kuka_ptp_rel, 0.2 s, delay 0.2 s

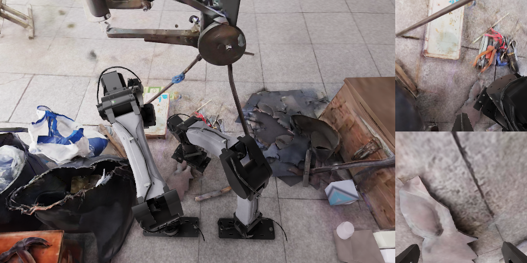R joints 41 102 72 -63 -1 69, 222 69 55, -7 -1 -100, -47 -88 5, 88. L joints 25 79 98 -85 18 13, 273 213 289, 47 -11 -88, 10 -98 17, 0. Camera -154 39 933, 52 1 -86, 3 -100 0

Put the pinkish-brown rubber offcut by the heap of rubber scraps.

R: PTP_REL {A1 0.18, A2 1.38, A3 1.06, A4 0.65, A5 0.00, A6 -1.43}
R: GRIP(88.5)
L: PTP_REL {A1 0.22, A2 0.11, A3 0.18, A4 -0.11, A5 0.19, A6 0.19}
